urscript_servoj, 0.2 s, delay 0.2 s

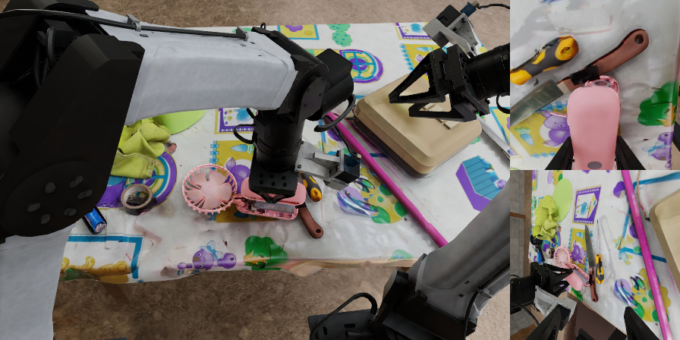R joints -36 97 79 -84 -43 -42, 281 -293 185, 28 64 -72, 12 -77 -63, 62. L joints -55 117 89 -58 -1 50, 231 -97 64, 6 -4 -100, -96 26 -7, 39. Camera -84 -1 570, 57 -12 -82, -12 -99 6
servoj([-0.6319, 1.6899, 1.3833, -1.4650, -0.7425, -0.7254]) # right
rq_move(89) # right
servoj([-0.9602, 2.0432, 1.5469, -1.0094, -0.0201, 0.8725]) # left
rq_move(149) # left

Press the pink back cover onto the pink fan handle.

servoj([-0.6403, 1.7198, 1.3849, -1.5298, -0.7665, -0.7287]) # right
servoj([-0.9605, 2.0553, 1.5454, -1.0432, -0.0294, 0.8818]) # left
rq_move(165) # left
